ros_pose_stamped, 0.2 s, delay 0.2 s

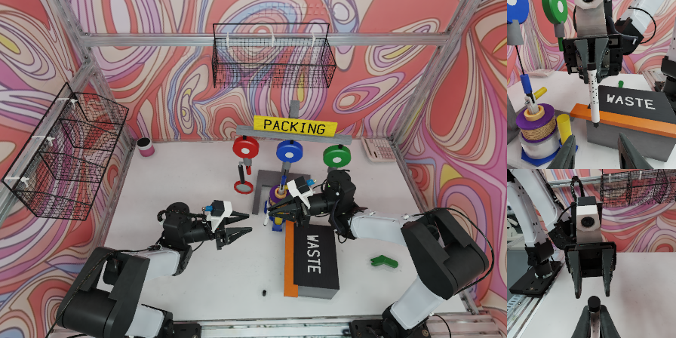R 263 8 221, -15 99 -2, 99 15 -6, 9. L 248 78 186, 18 -98 -4, -98 -18 1, 37. Camera -114 67 872, 63 -1 -78, -2 -100 0
right_pose: {position: {x: 0.2627, y: 0.0080, z: 0.2210}, orientation: {x: -0.483, y: -0.528, z: -0.440, w: 0.542}}
right_gripper: {position: 0.0089}
left_pose: {position: {x: 0.2481, y: 0.0776, z: 0.1858}, orientation: {x: 0.558, y: -0.459, z: 0.528, w: 0.447}}
left_gripper: {position: 0.0372}

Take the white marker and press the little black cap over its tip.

right_pose: {position: {x: 0.2606, y: 0.0120, z: 0.2183}, orientation: {x: -0.463, y: -0.540, z: -0.445, w: 0.544}}
right_gripper: {position: 0.0000}
left_pose: {position: {x: 0.2481, y: 0.0776, z: 0.1860}, orientation: {x: 0.557, y: -0.459, z: 0.529, w: 0.446}}
left_gripper: {position: 0.0380}
